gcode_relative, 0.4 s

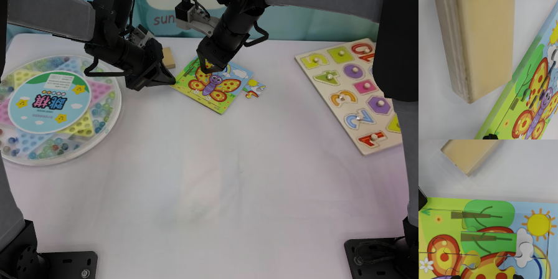R 422 5 48, 21 31 -93, 83 -56 0, 39. L 403 96 17, 14 -66 -73, 14 -72 68, 0. Camera -61 44 533, 50 -5 -86, -5 -100 3

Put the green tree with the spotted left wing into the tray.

T1 G91 G1 X2.4 Y3.9 Z-11.5 A-0.1 B0.1 C-0.3 S36.1
